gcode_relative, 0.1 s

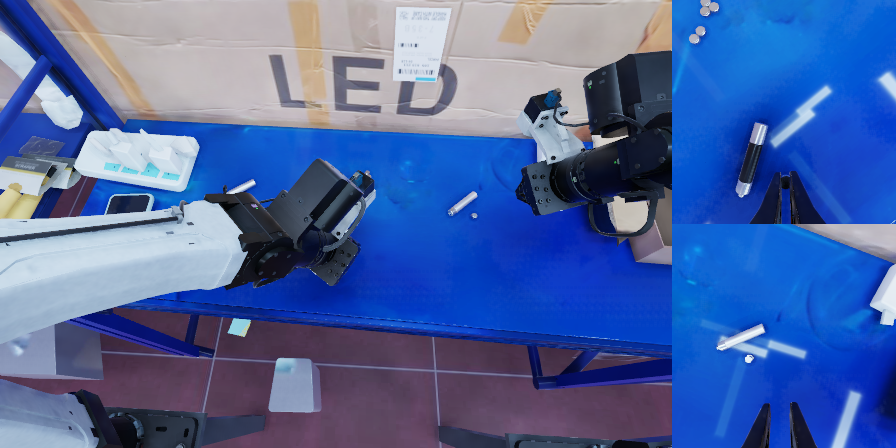R 361 -249 103, 40 12 -91, 30 -95 0, 16. L 287 30 40, 37 -30 -88, -62 -79 1, 8. Camera 60 4 556, 46 6 -89, 6 -100 -4

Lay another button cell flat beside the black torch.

T1 G91 G1 X0.0 Y0.0 Z0.0 A0.0 B0.0 C0.0 S15.6
T2 G91 G1 X0.1 Y0.5 Z0.0 A0.0 B0.0 C0.0 S5.1
